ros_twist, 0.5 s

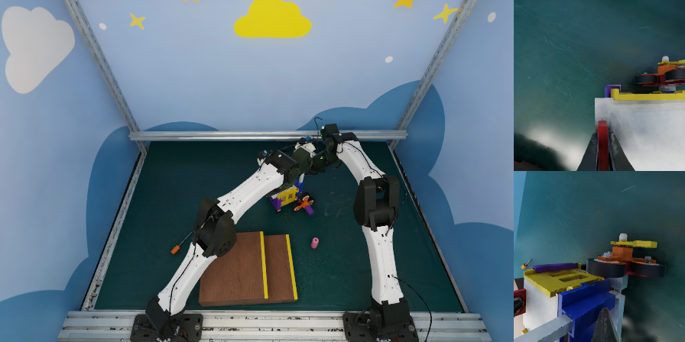R 502 -109 98, 5 69 -72, 43 -67 -61, 0. L 420 2 129, 45 23 -86, 45 -89 0, 8. Camera -126 36 892, 63 1 -78, 0 -100 -1

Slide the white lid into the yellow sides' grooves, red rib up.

right_twist: {linear: {x: 0.001, y: 0.000, z: -0.001}, angular: {x: 0.00, y: -0.01, z: 0.01}}
right_gripper: {position: 0.000}
left_twist: {linear: {x: -0.003, y: -0.001, z: -0.001}, angular: {x: 0.00, y: 0.01, z: 0.00}}
left_gripper: {position: 0.000}
